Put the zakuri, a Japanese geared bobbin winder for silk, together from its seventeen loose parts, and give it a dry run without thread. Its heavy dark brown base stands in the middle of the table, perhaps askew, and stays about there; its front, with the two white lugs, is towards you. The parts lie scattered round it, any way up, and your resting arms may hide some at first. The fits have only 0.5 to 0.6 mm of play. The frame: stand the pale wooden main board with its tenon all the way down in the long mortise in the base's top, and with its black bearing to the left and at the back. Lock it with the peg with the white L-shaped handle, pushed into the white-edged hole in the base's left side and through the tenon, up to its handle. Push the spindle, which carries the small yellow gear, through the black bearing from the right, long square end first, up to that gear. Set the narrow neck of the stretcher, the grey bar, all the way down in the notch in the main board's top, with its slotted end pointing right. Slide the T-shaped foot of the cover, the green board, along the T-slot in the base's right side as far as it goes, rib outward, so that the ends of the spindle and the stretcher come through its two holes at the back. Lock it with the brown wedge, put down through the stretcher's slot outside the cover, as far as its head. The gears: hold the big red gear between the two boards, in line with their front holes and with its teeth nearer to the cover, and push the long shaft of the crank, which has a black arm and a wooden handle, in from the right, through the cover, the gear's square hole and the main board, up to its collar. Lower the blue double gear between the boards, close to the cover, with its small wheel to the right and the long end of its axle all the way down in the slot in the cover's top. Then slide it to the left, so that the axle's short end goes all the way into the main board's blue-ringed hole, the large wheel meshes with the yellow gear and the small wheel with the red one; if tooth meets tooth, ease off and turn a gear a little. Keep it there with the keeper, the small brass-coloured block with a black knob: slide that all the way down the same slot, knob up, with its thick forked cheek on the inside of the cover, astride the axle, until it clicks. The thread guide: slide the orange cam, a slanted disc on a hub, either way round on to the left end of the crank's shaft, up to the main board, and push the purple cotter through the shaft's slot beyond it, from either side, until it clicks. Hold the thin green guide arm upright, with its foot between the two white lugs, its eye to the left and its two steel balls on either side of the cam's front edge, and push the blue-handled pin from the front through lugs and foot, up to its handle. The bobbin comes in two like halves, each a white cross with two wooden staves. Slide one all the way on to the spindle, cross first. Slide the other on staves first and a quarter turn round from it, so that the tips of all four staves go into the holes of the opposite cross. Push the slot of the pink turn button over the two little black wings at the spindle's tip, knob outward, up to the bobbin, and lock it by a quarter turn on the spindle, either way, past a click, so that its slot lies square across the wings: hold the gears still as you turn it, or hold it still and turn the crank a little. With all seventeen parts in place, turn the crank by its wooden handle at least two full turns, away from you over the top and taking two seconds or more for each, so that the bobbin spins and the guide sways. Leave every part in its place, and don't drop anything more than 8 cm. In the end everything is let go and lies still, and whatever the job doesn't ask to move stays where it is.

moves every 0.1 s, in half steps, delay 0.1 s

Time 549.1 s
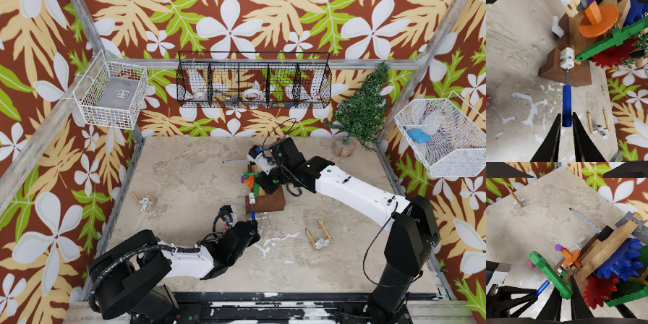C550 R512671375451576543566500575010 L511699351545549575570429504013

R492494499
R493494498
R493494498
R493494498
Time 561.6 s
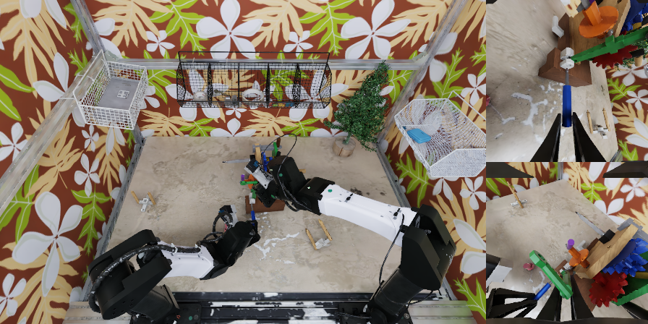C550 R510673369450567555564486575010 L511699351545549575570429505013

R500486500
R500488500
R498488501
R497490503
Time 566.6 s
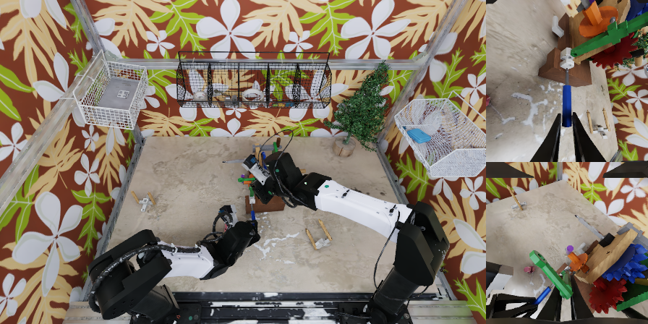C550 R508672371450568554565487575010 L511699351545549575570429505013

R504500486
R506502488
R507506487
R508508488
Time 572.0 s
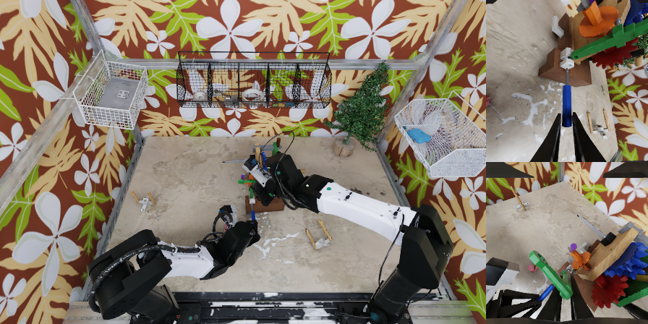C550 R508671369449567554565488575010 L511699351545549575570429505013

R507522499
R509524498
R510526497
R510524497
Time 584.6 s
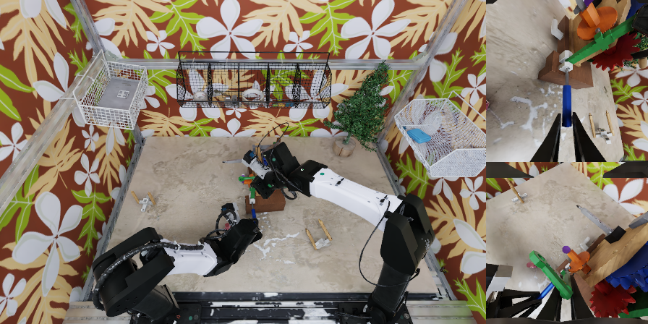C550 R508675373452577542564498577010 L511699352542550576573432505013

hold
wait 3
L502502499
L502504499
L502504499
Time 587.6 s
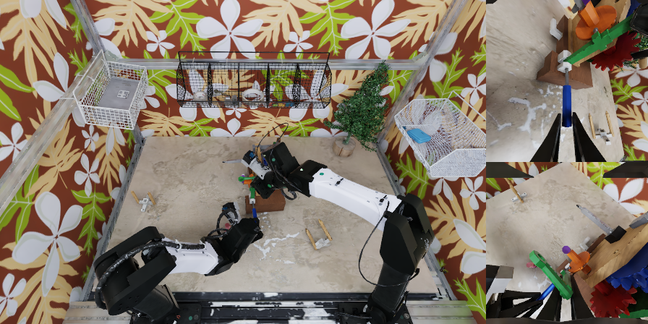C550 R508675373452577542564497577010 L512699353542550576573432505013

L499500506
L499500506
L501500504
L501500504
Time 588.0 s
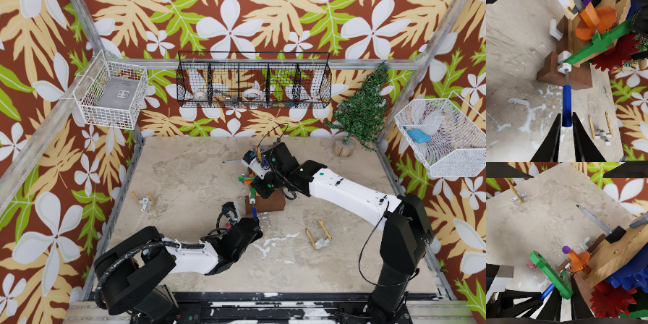C550 R508675373452577542564497577010 L512699353542550576573432505013

L501500504
hold
hold
hold
hold
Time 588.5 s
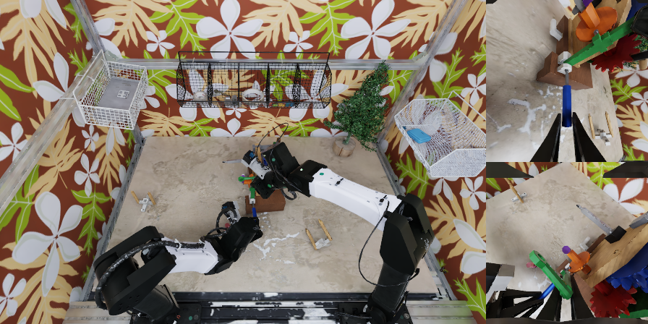C550 R508675373452577542564497577010 L512699353542551575573432505013

R499500498 L498500504500502503490
R499502498 L496498508499500506490
L496496511
L496494514503498503490
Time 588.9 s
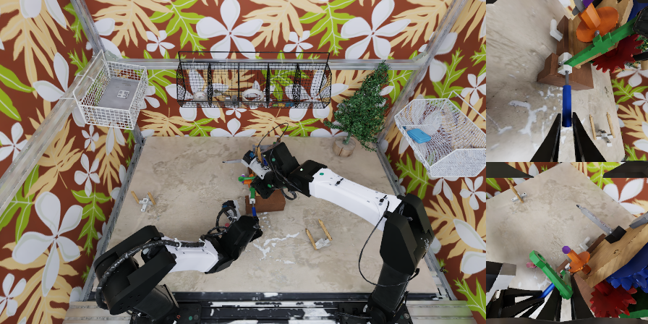C550 R508675373452577542564497577010 L511699354542552575574433505013

L497492513
L497492515
L497492518
L496492524
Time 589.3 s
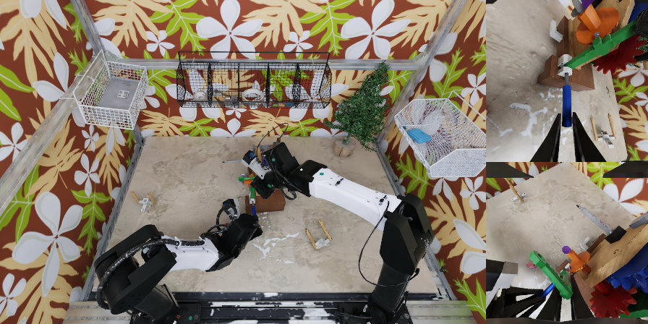C550 R508675373452577542564497577010 L511699355541552575575434505013

L496492527
L496492527
L496492524
L496492521
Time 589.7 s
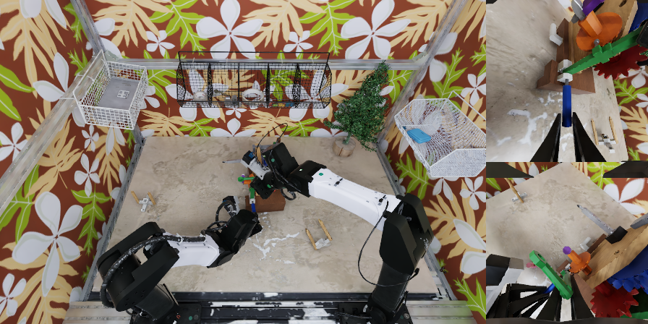C550 R508676373452577542564497577010 L511699358541553574575434505013

L496492521504496499490
L495490519506496498490
L494488518506494498490
L494488515506494498490
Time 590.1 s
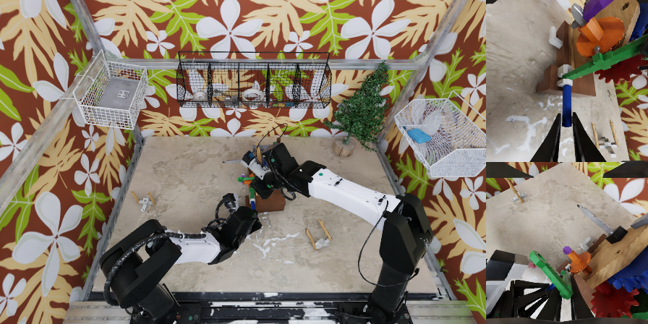C550 R508676373452577542564497577010 L511699360541553575576435505013

L496488511505494496490
L498492507503496497490
L500496503503498497490
L500498500500500497490
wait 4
R499498498499502498522 L500498500502500499522
R499498498499502498522 L500498500502500499522
R502498499499502498518 L500500500502500499518
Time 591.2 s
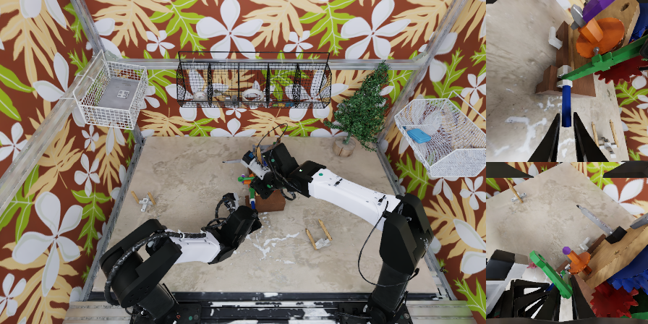C550 R508676374452576544564496577022 L511699361541552575575434504024

R501502494 L496506495
R499502493 L495510494
R499502493 L495512494
R499500493 L495512494
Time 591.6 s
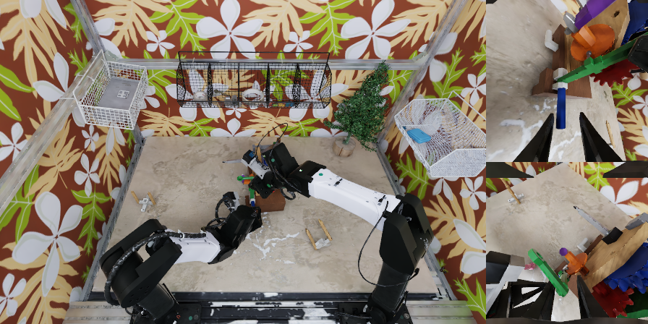C550 R508675374453576545565495576031 L512697361542550576574433503033

R501500494 L493512495
R499500496 L493512495
R499502496 L493512495
L495510494
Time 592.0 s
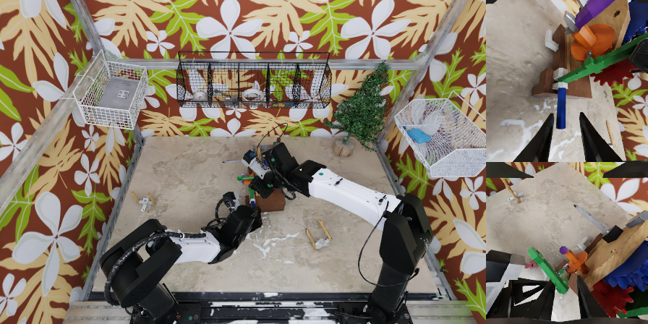C550 R509675374454577544565496576031 L511698361542550576574433503033

L496508495
L497504497
hold
hold
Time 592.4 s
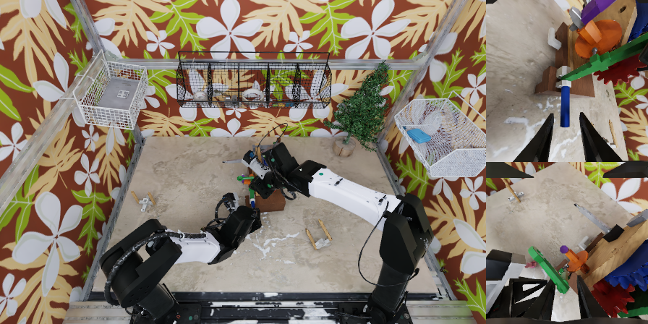C550 R509676374454577543565496576031 L511699361541552575575434504033

hold
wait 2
R512482490 L490492485498498501500
R525468477500498500500 L481484467497498503500
R534450472 L461468449495494507500
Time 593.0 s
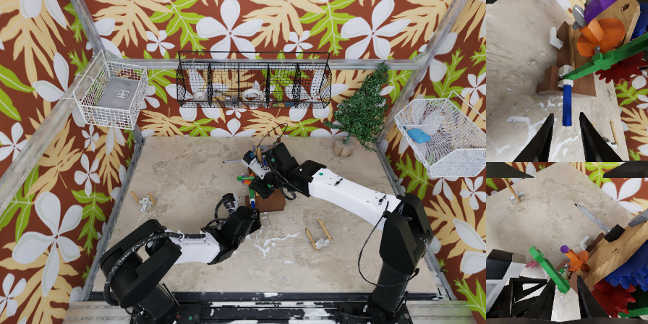C550 R509675373454577543565497576031 L510699360541553574576435505033

R540438470503498503500 L450452440493490508500
R532458476 L410442465493472513500
R522484485 L373444489489456519500
R517508492 L344460520484440525500
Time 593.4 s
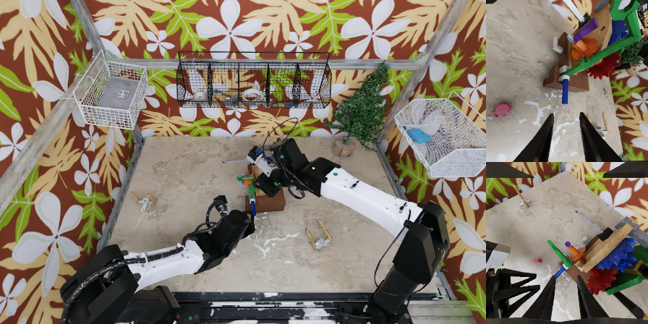C550 R512665369450575544564497577031 L502689352537553576576436507033

R515518496497500493500 L329462543481430528500
R513516497498500494500 L324474549478424530500
R513516497 L324482546474422531500
R511512501 L326494545468420531500
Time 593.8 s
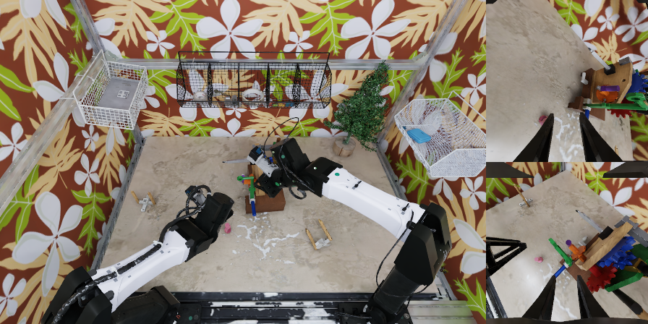C550 R512666369451576543564498577031 L477682360504561579575446538033

R508510501 L326502545465418530500
R506502501 L329516543464416529500
L332524540463418527500
L341544538463420527500
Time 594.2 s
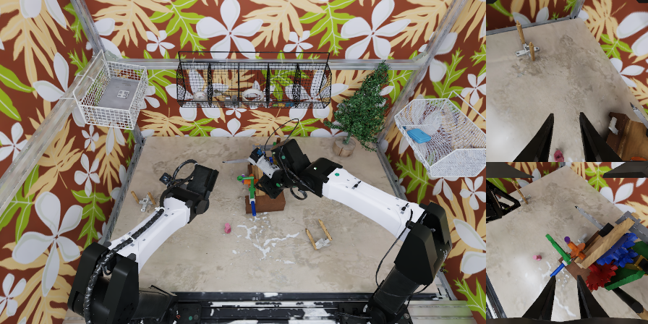C550 R513667368452577543564497577031 L451683371465572561558466574033

R500496500 L347556536464422526500
R500496500 L365570527466432525500
R500496500 L380574520470440524500
R500496500 L408560507475454520500
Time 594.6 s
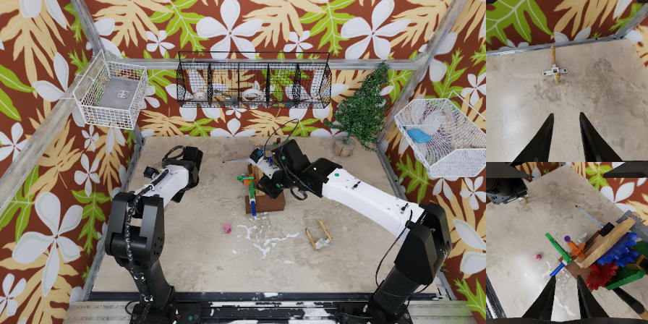C550 R514668368452577542564497577031 L428694380441575528528487595033

R500496500 L433544503483466517500
L461518496490480513500
L477500493494488512500
L485492491496492511500
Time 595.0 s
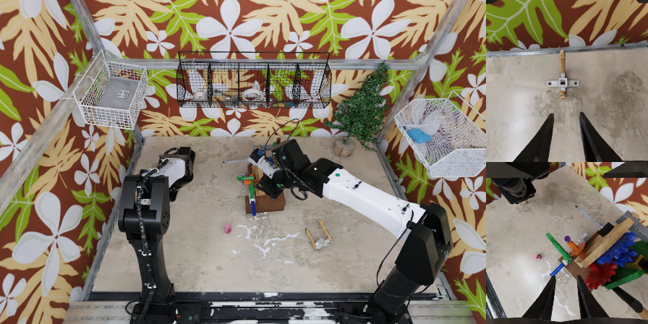C550 R514667368452577543564497577031 L419703381435575512514496599033

L487492493498494510500
L488494492496494508500
L488494492496494508500
L491496495496496508500
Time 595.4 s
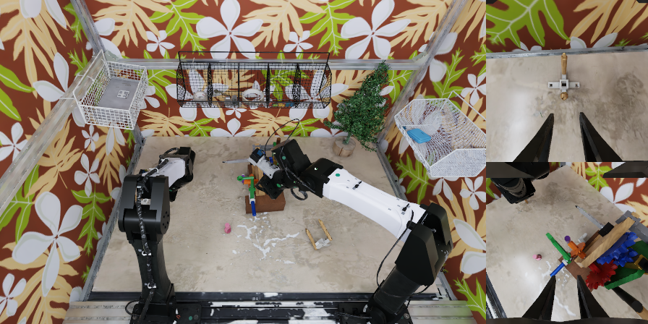C550 R514667368452577543564497577031 L418702381433573512513496599033

L492498496497496505500
L495500497
hold
hold
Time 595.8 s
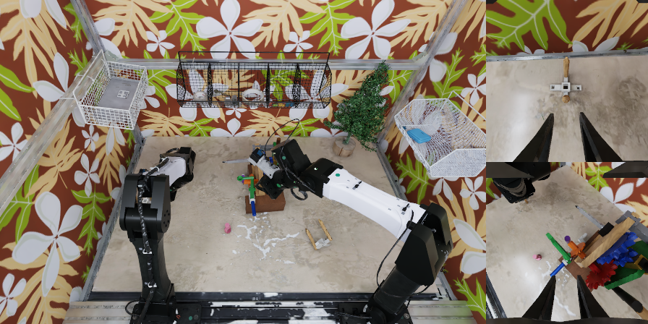C550 R514667368452577543564497577031 L417702381431572509511498599033

hold
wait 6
L494510502
L487518506500502500500
L481526505
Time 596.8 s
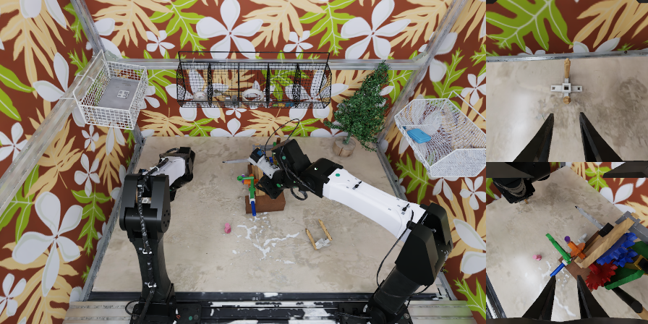C550 R514667368452576543564497577031 L417702380431571509510498599033

L478534505
L477538500
L477538500
L478536502
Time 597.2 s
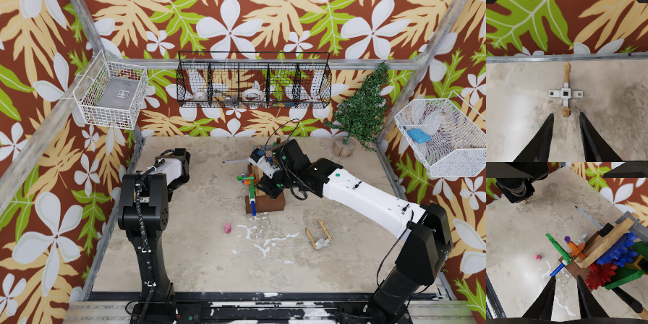C550 R514667368452576543564497577031 L413705381430571508509497600033

L480534501
L488528502
L497520500
L503514500
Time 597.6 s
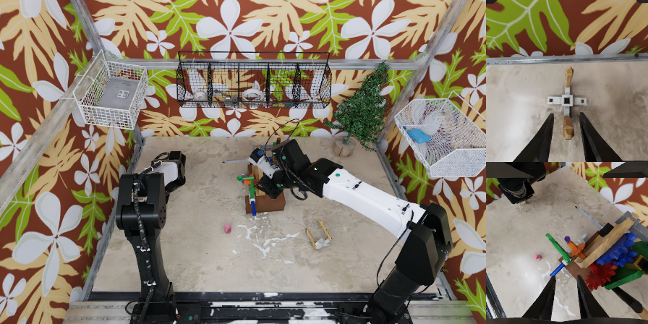C550 R514667368452576543564497577031 L409708381430571508509497600033

L504512499
L505512496
L505512496
L505510496
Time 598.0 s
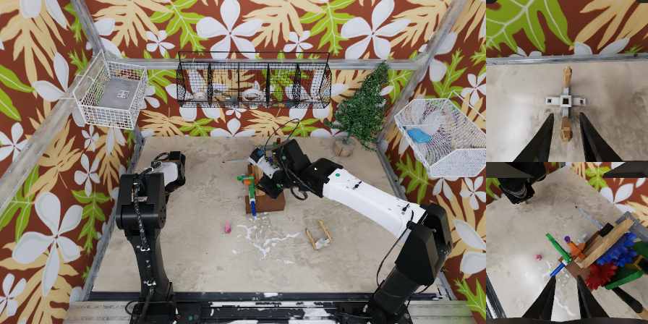C550 R514667368452576543564497577031 L409709381430571509510497599033

L503506500
L504504502
L504502502
L503502500
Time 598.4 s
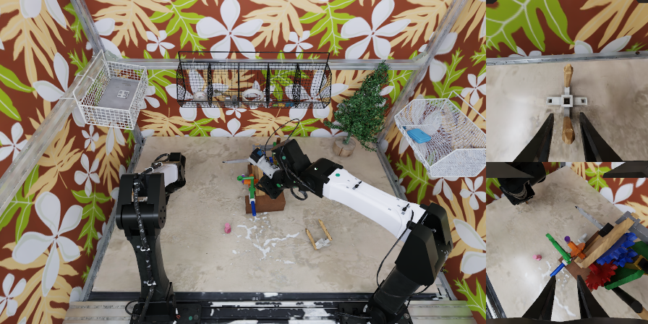C550 R514667368452576543564497577031 L409710381430571509511498599033

hold
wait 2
L502502499500498500467
L502502499500498500467
L502502499500498500486
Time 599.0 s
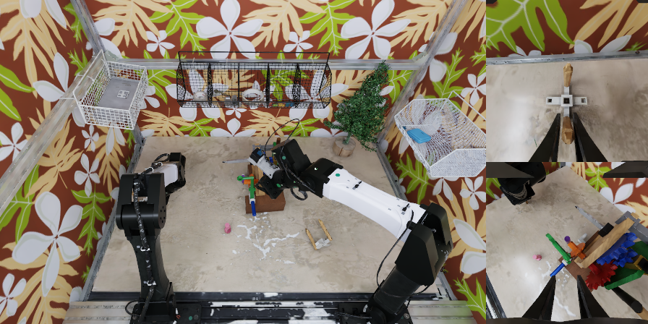C550 R514667368452576543564497577031 L409710381430571509511498599013

L499500498498498501491
L499500498498498501491
L499500498498498501491
hold
hold
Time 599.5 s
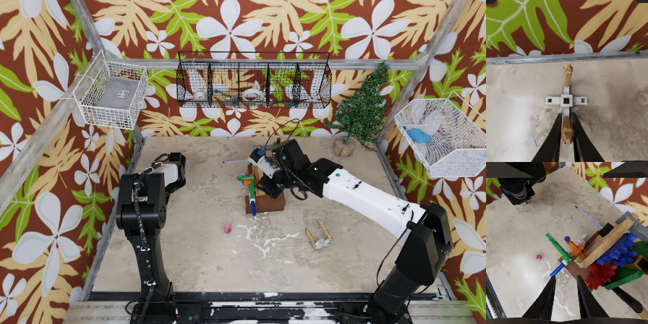C550 R514667368452576543564497577031 L409710381430571509511498599011

hold
hold
hold
L500482497
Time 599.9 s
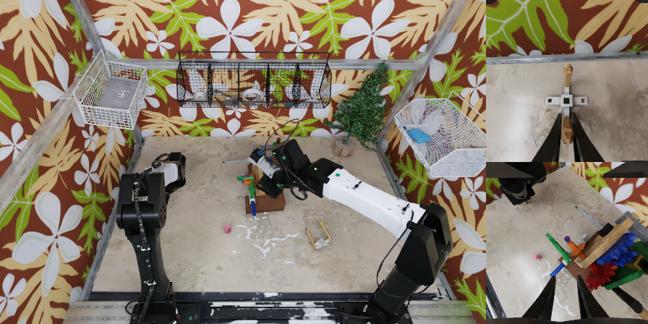C550 R514667368452576543564497577031 L409710381430571509510498599011

L501462494497502500491
L510434502501502492491
L518408513508502481491
L554396551537504450491
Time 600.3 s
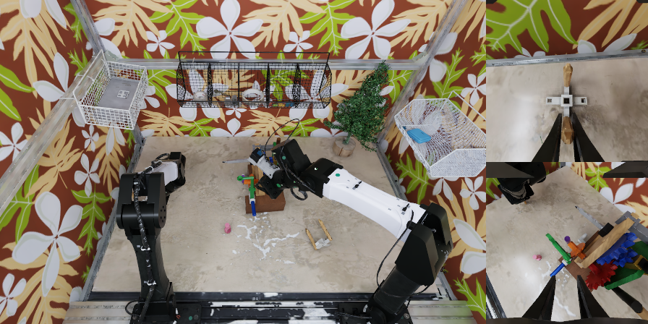C550 R514667368452576543564497577031 L410708380431573505510502599011

L586394578562506424491
L618410595576512403491
L633428608583518392491
L644434615586530390491
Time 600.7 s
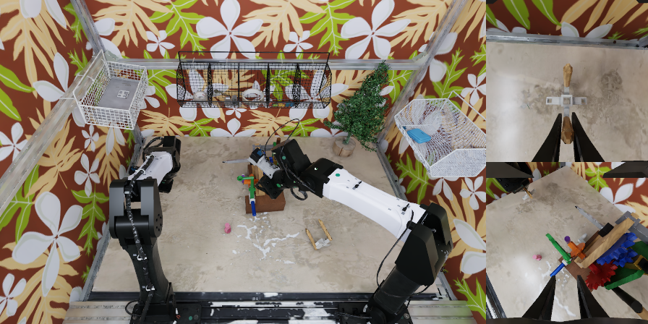C550 R514667368452576543564497577031 L421698389458588524508477597011

L653432613589540390491
L653410598592554395491
L650382590601564398491
L639364555605572410491
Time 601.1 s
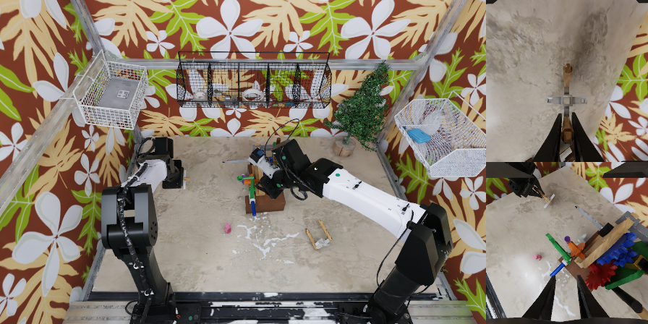C550 R514667368452576543564497577031 L441699399509585552499448585011

L631352526608578421491
L617366501594566442491
L602376493583554459491
L588384501566538477491
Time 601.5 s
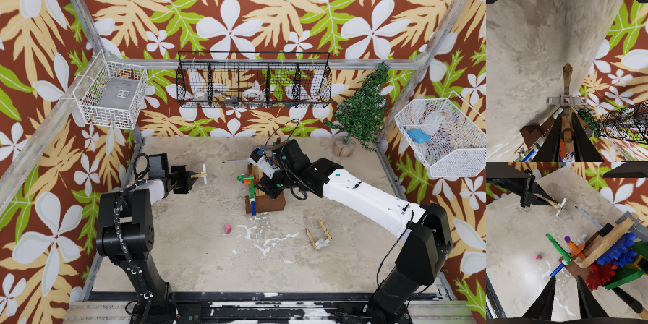C550 R514667368452576543564497577031 L457696399552555566492426567011

L577388510554526487491
L565394514546520494491
L550404511539514494491
L529416507535510495491
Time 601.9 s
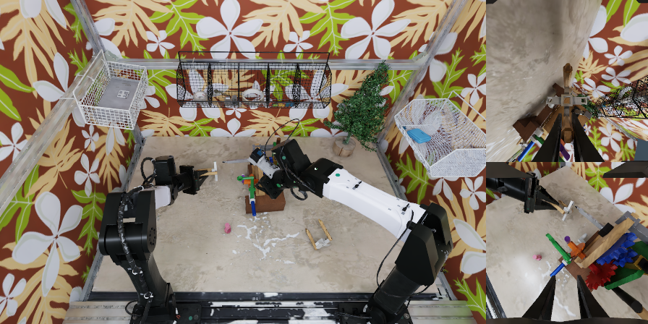C550 R514667368452576543564497577031 L467692399562542566493419558011

L518422506532508498491
L514426504530508499491
L514426504529508497491
L514426504529508497491
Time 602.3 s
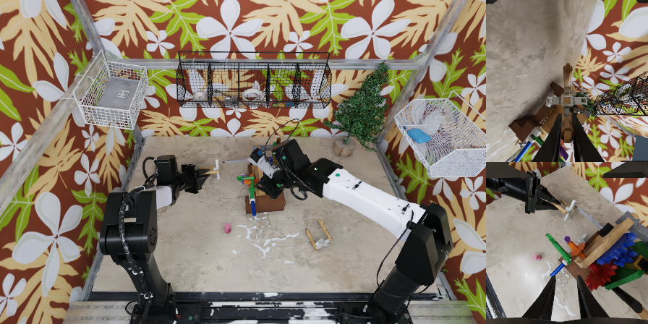C550 R514667368452576543564497577031 L469690399562541567492418557011

L514426504530508499491
L513434503527508499491
L510452502520506499491
L505478503513504500491
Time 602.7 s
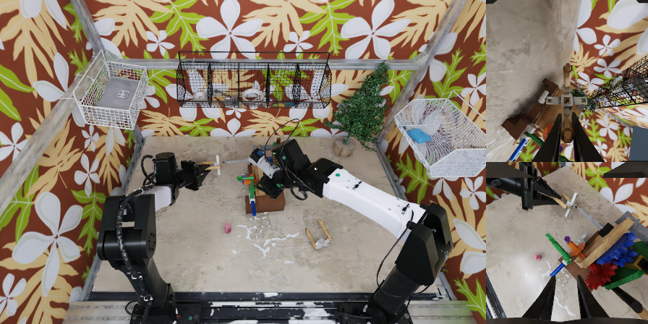C550 R514667368452576543564497577031 L470683400564534569493413550011

L503496500
hold
L500506500
L498504501
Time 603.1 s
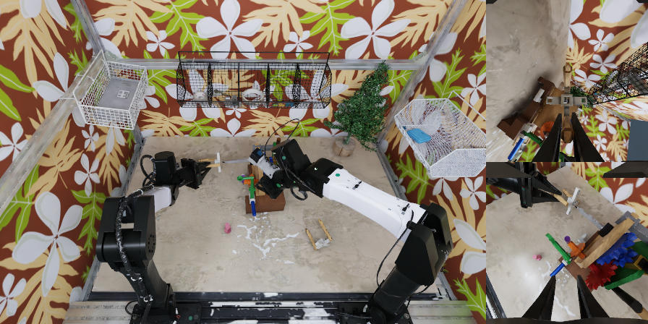C550 R514667368452576543564497577031 L470681400565531569493412546011

L498504501
L498506501
L498506501
L498504501
L498504501
L498504501
L498504501
L498504501
L498504501
L498504501
L498504501
L498504501
hold
L498504501
L498504501
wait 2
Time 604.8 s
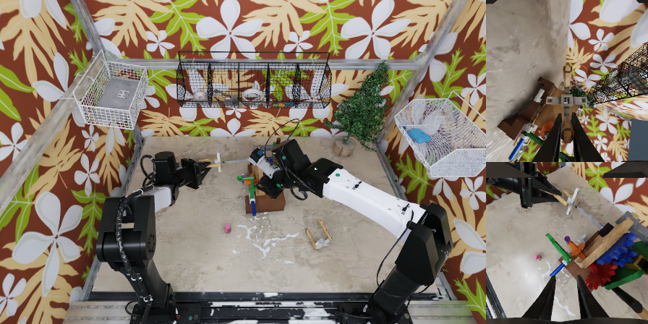C550 R514667368452576543564497577031 L470681400565531569494411546011

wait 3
L503500503499502498491
L507500505497504497491
L509498505
L514494504
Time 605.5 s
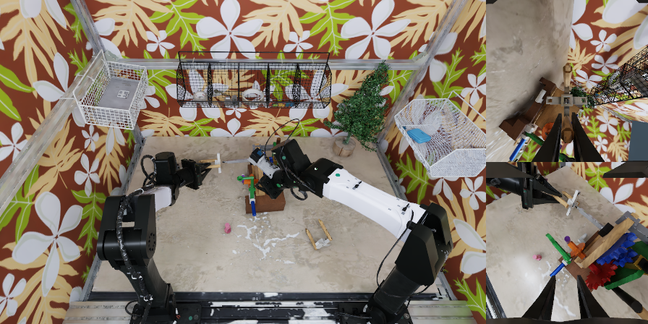C550 R514667368452576543564497577031 L470682400565532569493412547011

L514490502
L513490500
L508490501
L507490502
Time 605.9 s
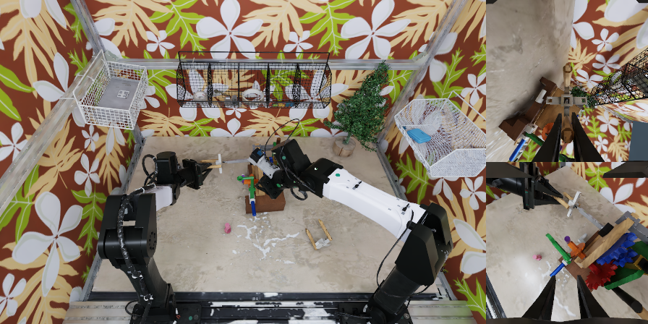C550 R514667368452576543564497577031 L471683400566532568494412548011

L507490502
L507490502
L506490501
L506494501
L503494500
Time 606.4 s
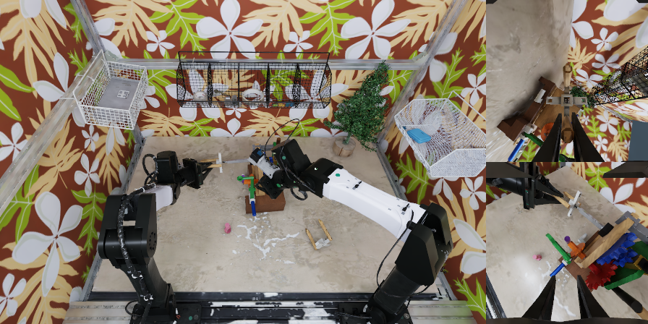C550 R514667368452576543564497577031 L472682401566532568494412548011

L503496500
hold
hold
hold
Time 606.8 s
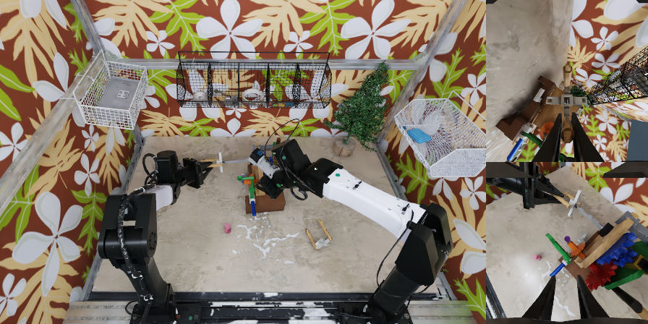C550 R514667368452576543564497577031 L472681401566532568493412548011

L503500500
L506500501
L507500502
L507500502
L505500503
L507500502
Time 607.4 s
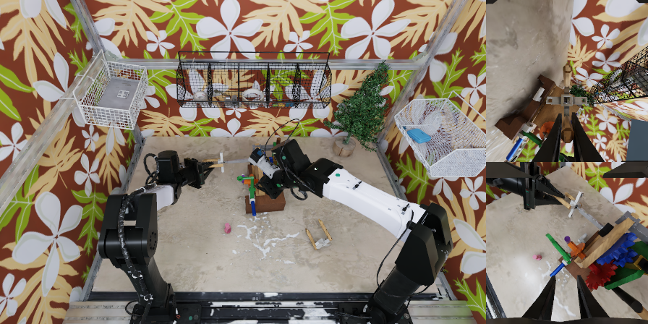C550 R514667368452576543564497577031 L473681400567531567493412548011

L505498503
L504498502
hold
hold
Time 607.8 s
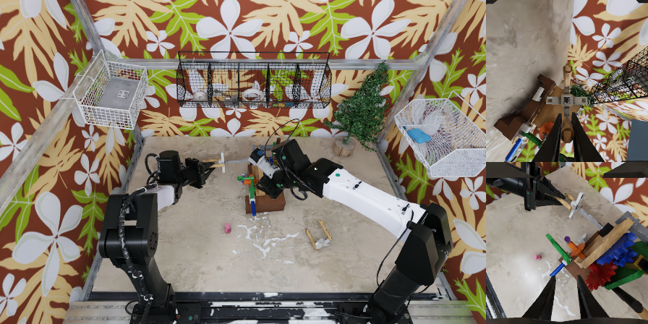C550 R514667368452576543564497577031 L474682400567532567493413548011

hold
L507498502
L511498501503500503491
L514498499
L514498499
L512496498503500500491
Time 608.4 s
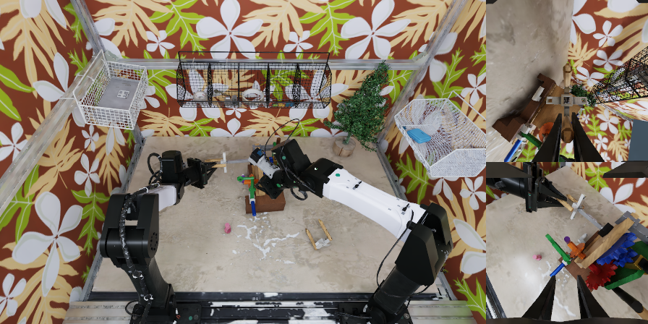C550 R514667368452576543564497577031 L476682400567532567494412548011

L513496500
L514496502
L516498500
L517500499
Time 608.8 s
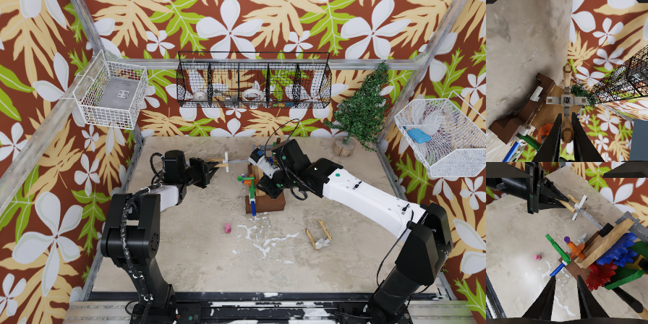C550 R514667368452576543564497577031 L478681401567532568494412547011

L520498499
L520498499
L520498499
L521498501
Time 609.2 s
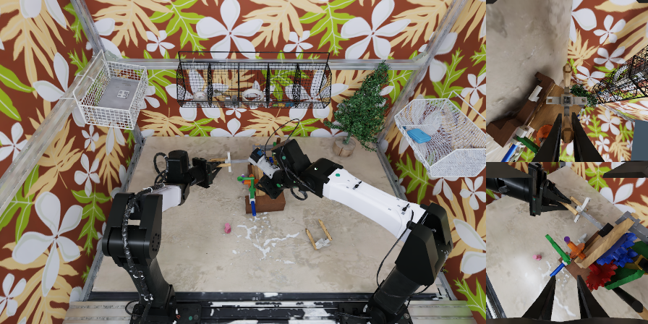C550 R514667368452576543564497577031 L480681401566532568494412547011

L520498499
L521498501
L521498501
L521498501
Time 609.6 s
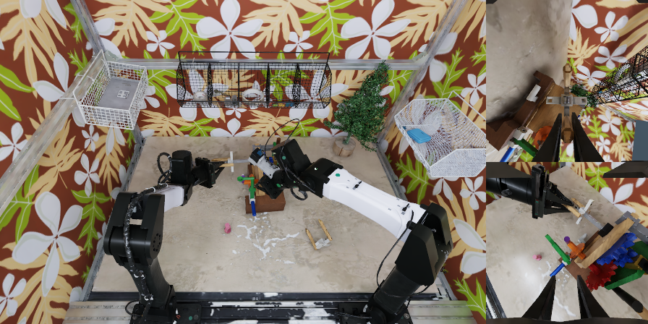C550 R514667368452576543564497577031 L483681401566532568494412547011

L521498501
L521498501
L520496499
L520496499
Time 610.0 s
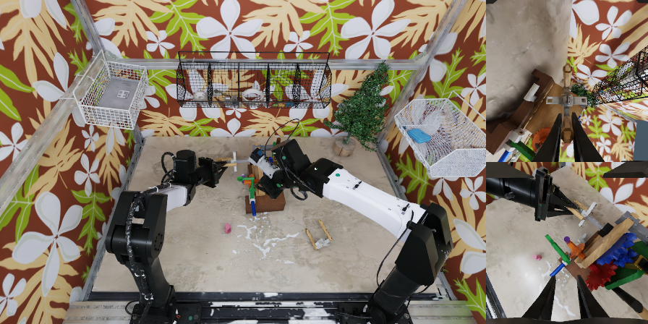C550 R514667368452576543564497577031 L486681401566532568494412547011

L521498501
L521498501
L523498500
L521498501
